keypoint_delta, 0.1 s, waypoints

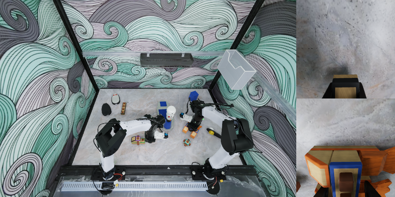R 331 823 427, 0 100 2, 64 -1 77, 48. L 19 831 337, 1 100 1, -1 1 -100, 31. Camera 869, 0 75 66, 100 0 0

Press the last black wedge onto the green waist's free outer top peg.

R500500500503500503497501496 L501522499498500529497502468
